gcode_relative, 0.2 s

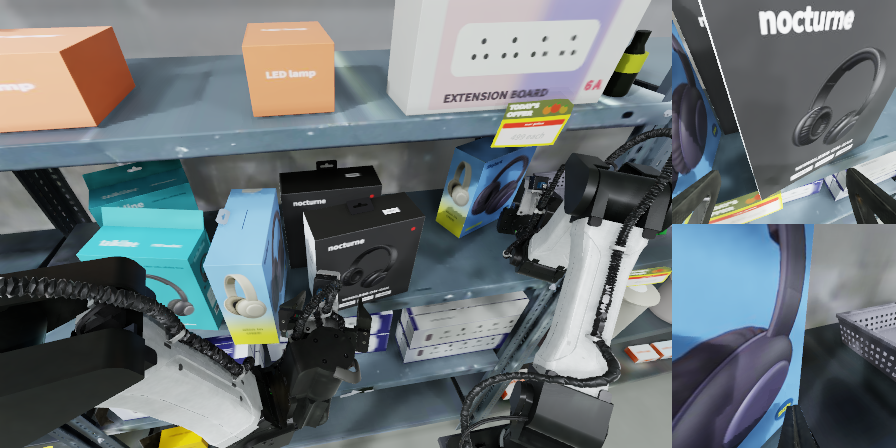R 479 -590 57, 92 -36 -15, -36 -93 0, 0. L 245 -82 92, 93 -31 -18, -31 -95 -1, 94. Camera -81 -36 547, 75 -13 -65, -17 -99 0

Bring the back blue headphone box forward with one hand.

T1 G91 G1 X16.4 Y2.6 Z1.7 A-0.2 B-0.6 C1.4 S0.0
T2 G91 G1 X0.0 Y0.0 Z0.0 A0.0 B0.0 C0.0 S93.8
